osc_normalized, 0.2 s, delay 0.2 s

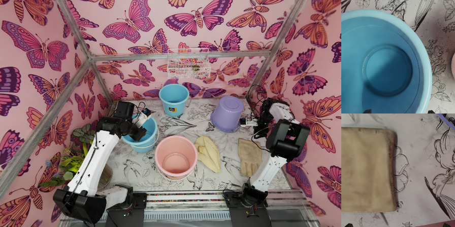R 348 -458 92, -3 -1 -100, 95 -31 -3, 74. L 276 225 246, 45 -22 -86, -64 -75 -14, 49. Camera -123 62 858, 64 1 -77, -1 -100 -2

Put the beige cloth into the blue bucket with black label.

[0.001, 0.003, -0.001, -0.002, -0.003, -0.004, -0.62, -0.010, 0.022, 0.001, 0.003, 0.002, -0.001, -0.08]
